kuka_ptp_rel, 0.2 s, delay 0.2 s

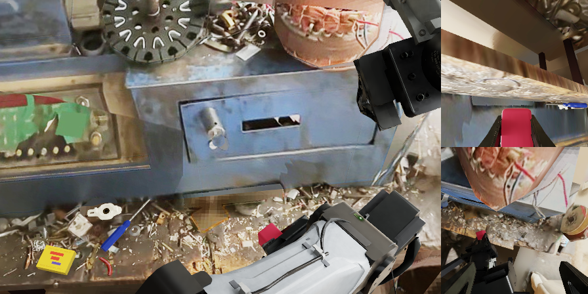R joints -12 77 98 -83 -6 -12, 280 -271 316, 48 0 -88, 3 -100 2, 92. L joints -67 132 98 -53 -42 94, 278 -137 43, 63 21 -74, -34 94 -2, 28. Camera -2 -4 712, 57 -13 -81, -30 -95 -6

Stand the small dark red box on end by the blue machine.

L: PTP_REL {A1 -0.04, A2 -0.13, A3 -0.33, A4 0.35, A5 -0.05, A6 -0.06}
L: GRIP(23.2)
